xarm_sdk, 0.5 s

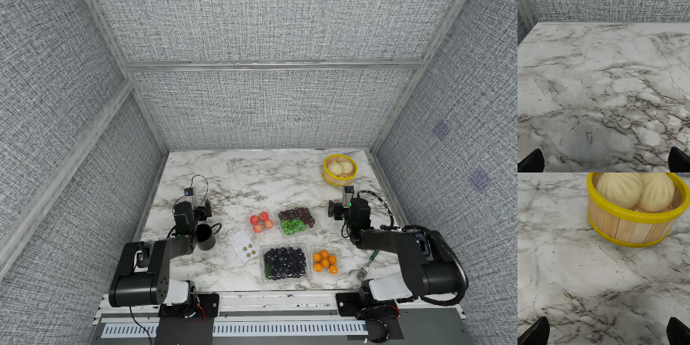R 372 -293 67, 87 -4 -49, 0 -100 7, 91. L 367 329 84, 90 8 -42, 9 -100 -1, 91. Camera -104 60 870, 63 0 -78, -1 -100 -1
right.set_servo_cartesian([371.8, -293.4, 66.8, 172.3, -60.2, 6.4])
right.set_gripper_position(850)
left.set_servo_cartesian([366.7, 328.7, 84.3, -178.8, -65.0, 3.8])
left.set_gripper_position(850)

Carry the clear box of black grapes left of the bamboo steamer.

right.set_servo_cartesian([283.8, -245.7, 127.1, 196.7, -43.6, -7.8])
left.set_servo_cartesian([276.4, 268.5, 145.9, -198.1, -52.7, 22.1])
